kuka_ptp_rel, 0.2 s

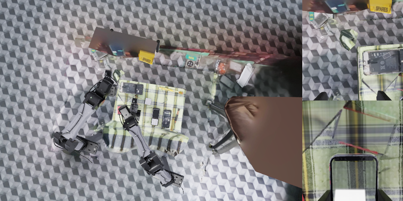R joints 52 130 102 -44 12 39, 338 66 29, 33 9 -94, 20 -98 -3, 53. L joints -13 105 96 -56 -10 -20, 437 244 184, 44 9 -89, 16 -99 -2, 60. Camera 380 -46 1331, 5 2 -100, 35 -94 0

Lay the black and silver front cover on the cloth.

R: PTP_REL {A1 -0.03, A2 -0.11, A3 -0.15, A4 0.17, A5 -0.23, A6 -0.04}
R: GRIP(47.9)
L: PTP_REL {A1 0.00, A2 -0.14, A3 -0.13, A4 0.07, A5 0.00, A6 0.00}
L: GRIP(60.2)
